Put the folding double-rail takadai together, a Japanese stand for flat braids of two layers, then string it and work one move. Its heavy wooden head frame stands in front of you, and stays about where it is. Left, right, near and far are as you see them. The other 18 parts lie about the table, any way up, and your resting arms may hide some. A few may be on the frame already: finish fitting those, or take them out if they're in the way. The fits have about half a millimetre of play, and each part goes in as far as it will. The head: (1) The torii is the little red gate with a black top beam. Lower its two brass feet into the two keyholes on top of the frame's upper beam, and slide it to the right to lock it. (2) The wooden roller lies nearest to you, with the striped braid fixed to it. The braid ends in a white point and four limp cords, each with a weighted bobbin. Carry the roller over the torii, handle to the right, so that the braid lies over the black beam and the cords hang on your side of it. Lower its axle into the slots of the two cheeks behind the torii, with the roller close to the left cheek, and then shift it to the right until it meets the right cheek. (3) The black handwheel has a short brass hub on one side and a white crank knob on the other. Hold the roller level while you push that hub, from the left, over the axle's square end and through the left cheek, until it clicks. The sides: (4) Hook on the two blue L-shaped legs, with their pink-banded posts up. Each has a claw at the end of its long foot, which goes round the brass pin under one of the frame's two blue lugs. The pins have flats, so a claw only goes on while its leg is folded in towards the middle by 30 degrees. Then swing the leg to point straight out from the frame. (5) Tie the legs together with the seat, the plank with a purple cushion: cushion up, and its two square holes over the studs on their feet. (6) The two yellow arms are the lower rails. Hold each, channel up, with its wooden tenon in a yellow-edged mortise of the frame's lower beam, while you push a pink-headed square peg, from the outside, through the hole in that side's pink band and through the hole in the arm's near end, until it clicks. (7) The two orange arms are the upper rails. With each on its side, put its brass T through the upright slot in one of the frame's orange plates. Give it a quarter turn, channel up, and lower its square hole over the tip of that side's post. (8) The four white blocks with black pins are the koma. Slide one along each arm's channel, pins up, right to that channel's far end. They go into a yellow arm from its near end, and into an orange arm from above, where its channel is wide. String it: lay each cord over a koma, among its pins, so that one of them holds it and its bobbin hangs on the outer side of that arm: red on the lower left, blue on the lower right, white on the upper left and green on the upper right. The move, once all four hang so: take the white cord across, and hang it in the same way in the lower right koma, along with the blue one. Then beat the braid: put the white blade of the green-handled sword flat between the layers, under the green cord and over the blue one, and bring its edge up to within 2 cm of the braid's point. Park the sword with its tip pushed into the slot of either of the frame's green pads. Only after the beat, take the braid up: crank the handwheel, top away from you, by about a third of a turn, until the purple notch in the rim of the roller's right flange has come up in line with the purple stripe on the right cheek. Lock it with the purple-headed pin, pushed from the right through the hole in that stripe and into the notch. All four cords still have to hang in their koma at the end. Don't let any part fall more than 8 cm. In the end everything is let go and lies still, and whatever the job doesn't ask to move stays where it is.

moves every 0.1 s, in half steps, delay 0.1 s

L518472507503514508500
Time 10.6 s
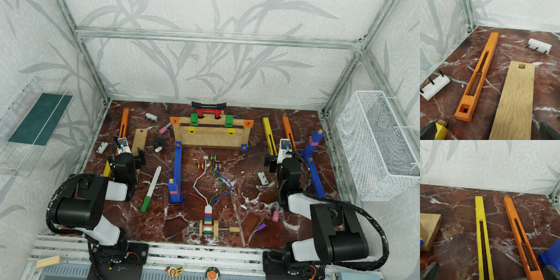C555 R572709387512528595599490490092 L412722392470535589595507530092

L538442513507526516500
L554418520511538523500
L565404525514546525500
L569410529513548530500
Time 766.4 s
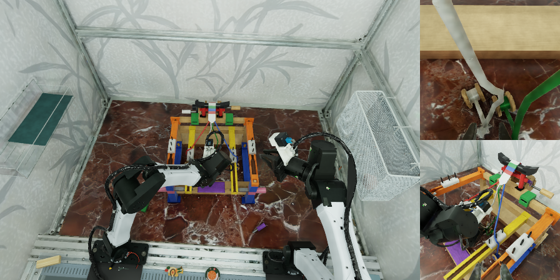C555 R542668356432537563568500573016 L500733387503566575600497499018

L493476479
L489482486
L486486489
L486488489
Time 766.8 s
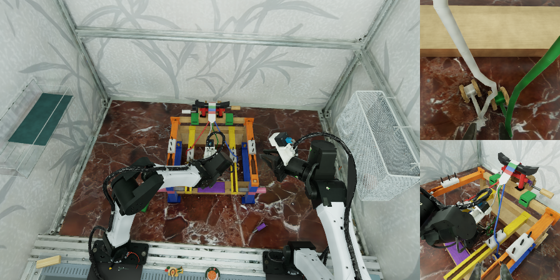C555 R542668356432537563568500573016 L501731386504566575600497498018

L486488489
L487486490
L487486490
L487486490
L487486490
L487486490
L487486490
L491486492
L496488496
L497494497
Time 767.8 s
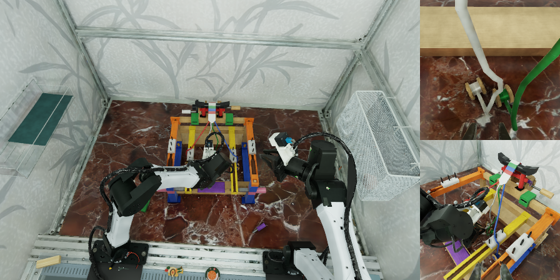C555 R542668356432537563568500573016 L500730385503565576600497498018

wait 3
L499502510
L497502520
L499502521
L504506524
L506508528
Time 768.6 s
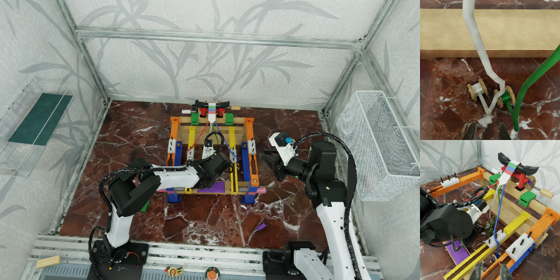C555 R542668356432537563568500573016 L499730386502565576600498499018

L510510530
L513514530
L516522530
L516526530
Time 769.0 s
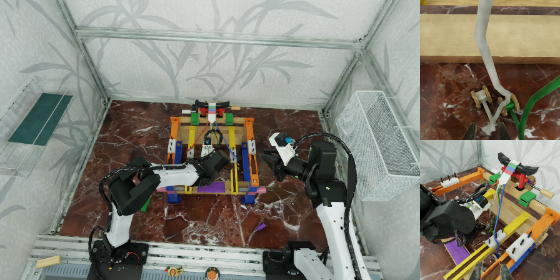C555 R542668356432537563568500573016 L498729388501564577600498500018

L517524525
L517518520
L520512517499504496500
L518512515499504496495
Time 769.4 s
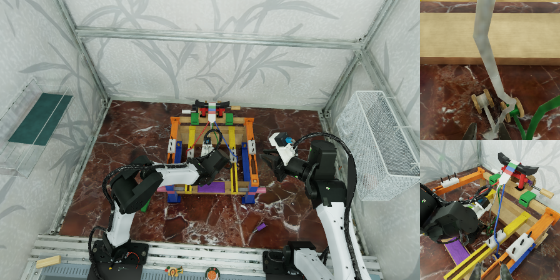C555 R542668356432537563568500573016 L498731389500564576600499501018

L518512515497504497495
L517514514497504497494
L517514514497504497495
L514518511496504499495
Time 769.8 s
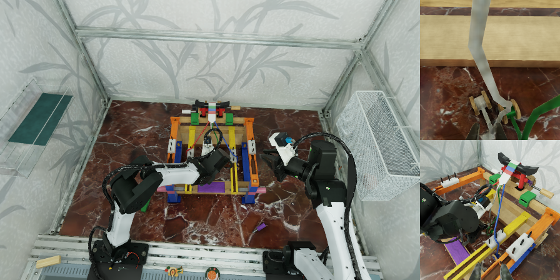C555 R542668356432537563568500573016 L498730390501564577600498500011

L514518511497504500495
L513518513497504500495
L513518513
L513518513
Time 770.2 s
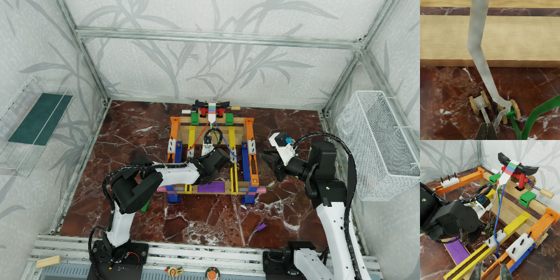C555 R542668356432537563568500573016 L499730390501564577600498500000

L513518513
L513518513
L511516508
L509506506
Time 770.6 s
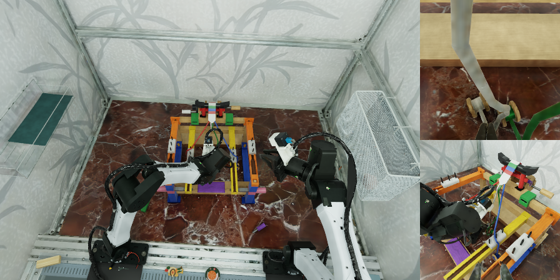C555 R542668356432537563568500573016 L499733391501565576600499500000

L508498503
L507496504
L507496504
L507496504
L506496503
L506496503
L506498503
L506498503
L506498503
L506498503
L506498503
L504498501
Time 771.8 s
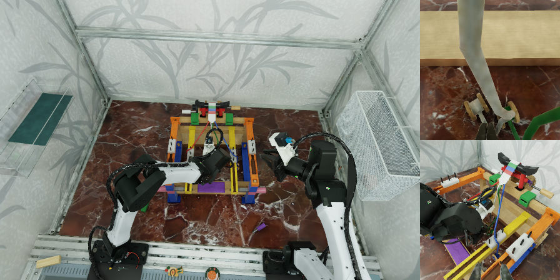C555 R542668356432537563568500573016 L500733391502565576600498499000

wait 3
L500496494
L500492489
L499488484
L497482480
L496484482
L496484482
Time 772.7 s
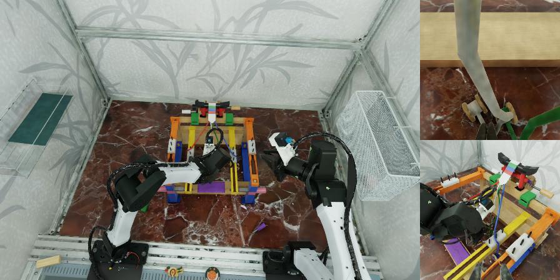C555 R542668356432537563568500573016 L500732391502565576600498498000

L497482486500500500524
L497482489500498500524
L501480490500498500515
L503478492
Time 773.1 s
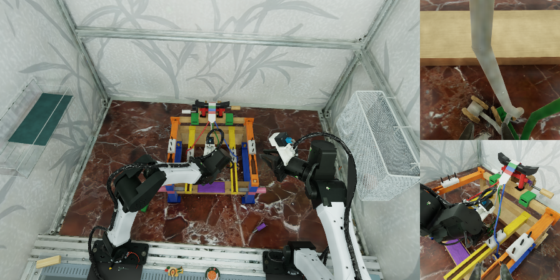C555 R542668356432537563568500573016 L500733390502566575600499498023

L504478493
L501480493
L497484492
L497486492
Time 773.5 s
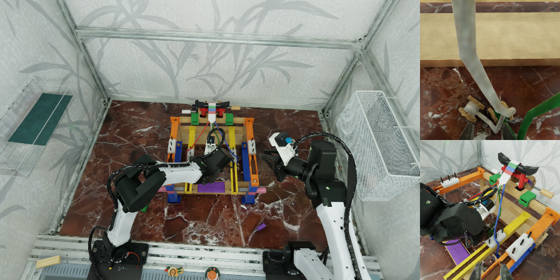C555 R542668356432537563568500573016 L501732391503565576600498498023

L497490494
L499492499
L499496504
L499500507
L499506510
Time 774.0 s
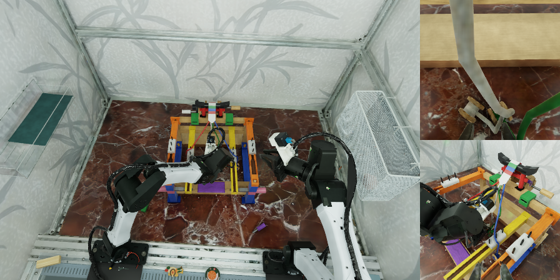C555 R542668356432537563568500573016 L502731391503565576600498498023

L499510510
L497510508
L497504506
hold
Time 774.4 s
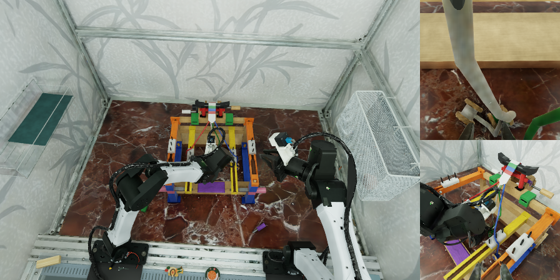C555 R542668356432537563568500573016 L502733392502565576600498499023

hold
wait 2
L501498501501500499505
L506498500501500499505
L506500500
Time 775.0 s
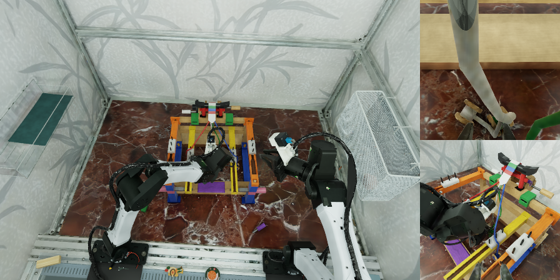C555 R542668356432537563568500573016 L502732392503565576600497499028

L504500499
L504502501
L504504504
L503506506
L501506507
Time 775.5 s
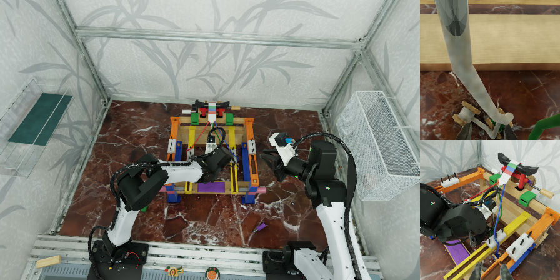C555 R542668356432537563568500573016 L502733393503565576600497498028

L500504506
L501502504
L501500501500500500495
L501500501500500500495
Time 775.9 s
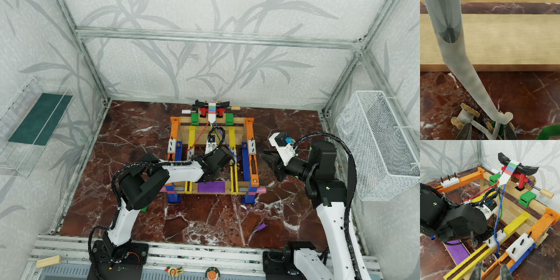C555 R542668356432537563568500573016 L502733393503565576600497499026

L500500500500500500494
L500500500500500500494
L500502500499500501494
L500502500499500501494
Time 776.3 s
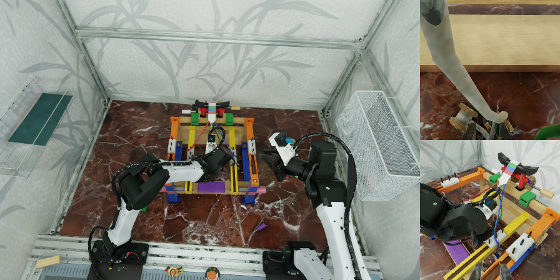C555 R542668356432537563568500573016 L503733394503565576600497499018

L500502500499500501494
L499504499499500501494
L497504497499500501495
L497504497499500501495
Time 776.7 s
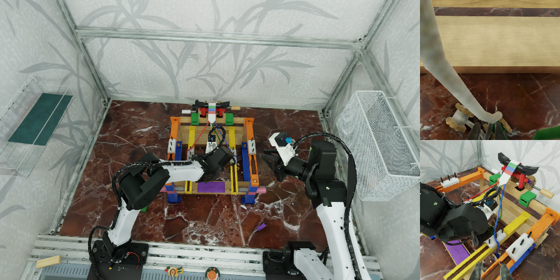C555 R542668356432537563568500573016 L503733394503565576600497499009

L497504497499500501495
L497504497499500501495
L497504497
L497504497
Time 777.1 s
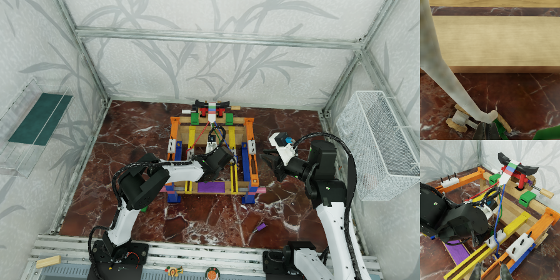C555 R542668356432537563568500573016 L503733394503565576600497498004

L497502497
L497504497499500501507
L497504497
L497502497
L497502497
L497502497
L497504497
L497504497
L497502497
L497504497
L497504497
L497504497
L497502497
L497502497
L497502497
L497504497
L497502497
L497502497
L497502497
L497502497
L497502497
L497502497
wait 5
L497488486500500500509
L496476470
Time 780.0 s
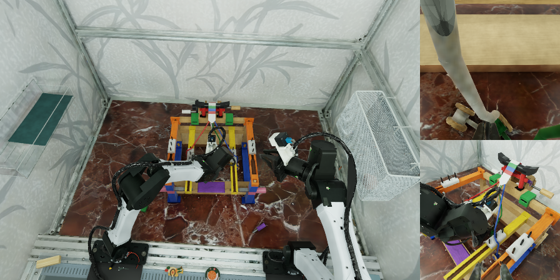C555 R542668356432537563568500573016 L503733393503565576600497498004

L496464456
L496446451
L498436451
L496432453506496494500
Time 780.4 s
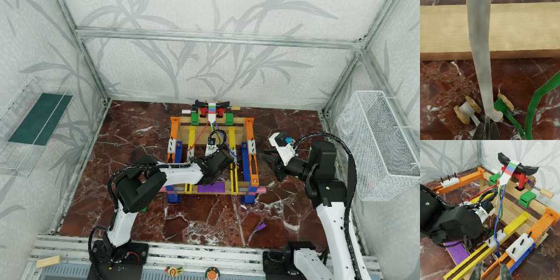C555 R542668356432537563568500573016 L502731386503568574600499496004

L490432456507494496500
L487434456506494497500
L486424460507494499500
L484416462507496499500
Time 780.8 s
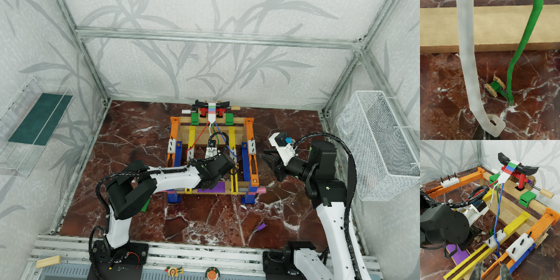C555 R542668356432537563568500573016 L502724379504568573600498495004

L480402472506498500500
L479390479504500499500
L483378486506502497500
L487372487506504497500
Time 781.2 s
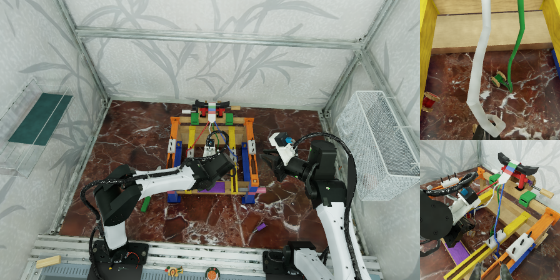C555 R542668356432537563568500573016 L500712375504568573600499495004

L486374489504508499500
L483380489503512503500
L476386496501518504500
L473388502500520506500
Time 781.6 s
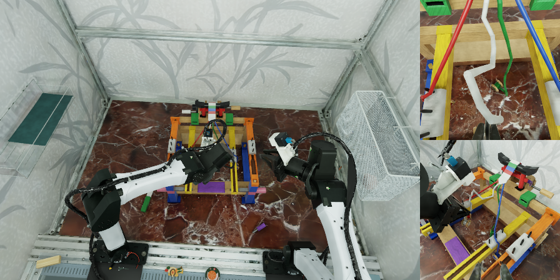C555 R542668356432537563568500573016 L498696374508567574600499490004

L469388511501524507500
L468386516501526507500
L458398514500532508500
L448406516501538510500
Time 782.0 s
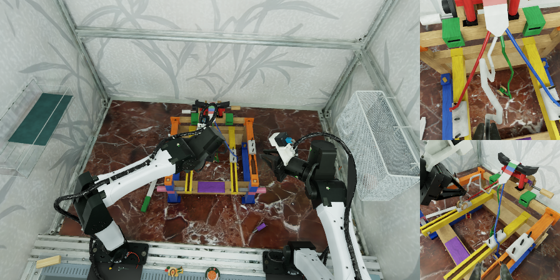C555 R542668356432537563568500573016 L493682378512568572598503481004

L432426514501544513500
L428440513503550511500
L456454504504542507500
L462466499504544507500
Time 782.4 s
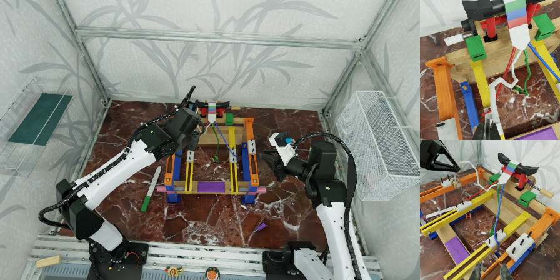C555 R542668356432537563568500573016 L479674382519570569594508466004

L463480497503546508500
L453486496504544507500
L449482495507540504500
L463478486508538503500
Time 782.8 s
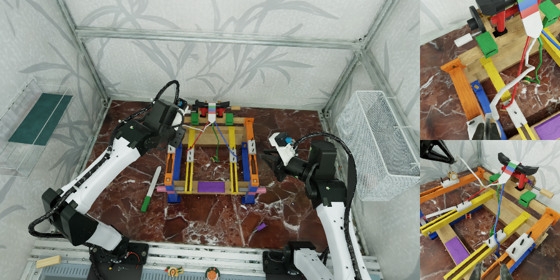C555 R542668356432537563568500573016 L470674383526573563587512451004

L472476486511536503500
L474480486511534503500
L472486486510532501500
L469484486511530500500
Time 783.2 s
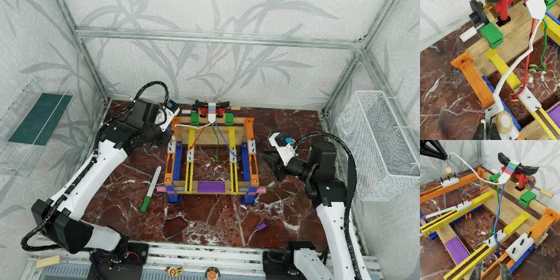C555 R542668356432537563568500573016 L463674382531573561579515441004

L467484487511530500500
L477494486511526500500
L487504487511524500500
L500516486511518497500
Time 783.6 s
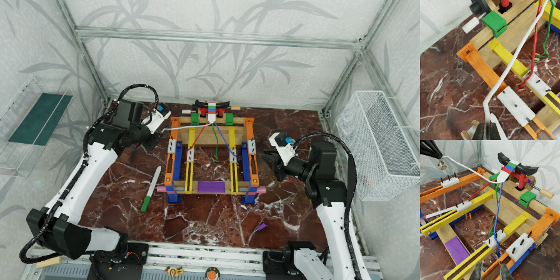C555 R542668356432537563568500573016 L457676380535574558574516435004

L504516493513512496500
L503512500516506496500
L501510504517504494500
L500512506517502494500
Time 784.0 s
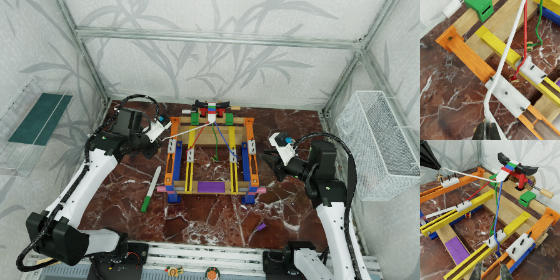C555 R542668356432537563568500573016 L457685377538575554570515430004

L499514507516500496500
L499500510516500496500
L497498511514498497500
L497498511514498497500
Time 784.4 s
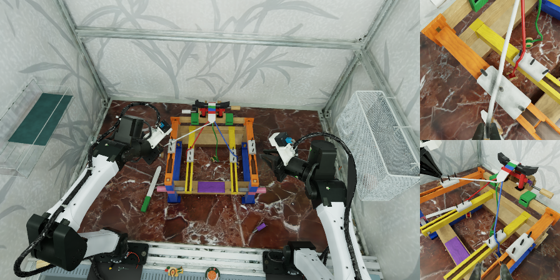C555 R542668356432537563568500573016 L456690376539575554569515430004

L501500510516500496500
L503490511516500496500
L504484516517500494500
L507480518518500496500
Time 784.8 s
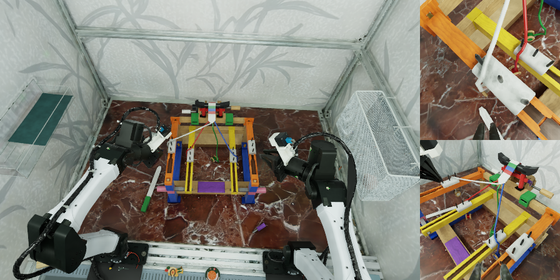C555 R542668356432537563568500573016 L456694375538575554570515430004

L506488517517502494500
L507490516516502496500
L509490514516502496500
L509482517516502496500
